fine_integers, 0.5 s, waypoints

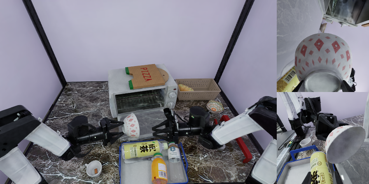R 204 -48 135, 1 99 -12, 96 -4 -27, 29. L 241 101 112, 36 -92 -16, 38 -1 93, 52. Camera -159 22 684, 75 0 -66, -2 -100 -2
20438,-4839,13542,-14294,-10699,-9699,2853,24066,10136,11188,16196,6141,139,5169

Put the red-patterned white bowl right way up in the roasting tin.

19587,-3044,14152,-13712,-10304,-9361,2852,22794,9821,12731,15354,5001,-16,1096
